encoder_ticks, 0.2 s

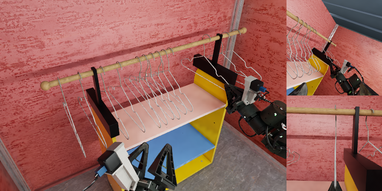R joints 16 80 77 26 14 -7, 435 -219 524, 92 1 38, 0 -100 4, 2. L joints 3 62 77 20 50 -62, 269 188 586, 56 -74 37, -79 -35 50, 70. Camera -2 351 952, 73 -37 -57, -47 -88 -3
2230,2963,2927,2347,2208,1963,2,2083,2749,2928,2280,2620,1342,70

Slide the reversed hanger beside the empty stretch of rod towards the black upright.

2161,2933,2894,2352,2128,2007,0,2083,2749,2928,2280,2620,1342,70
